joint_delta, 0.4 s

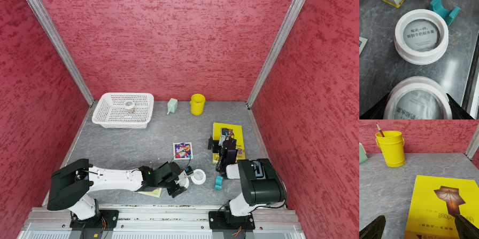R joints 3 90 19 51 5 0, 386 -295 85, 94 -3 -33, -2 -100 3, 93. L joints -70 96 51 -6 0 -1, 147 -84 56, 22 -58 -78, -93 -36 0, 70. Camera -118 -66 866, 63 0 -78, 1 -100 1

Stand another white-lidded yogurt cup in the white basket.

L524459541415502502497
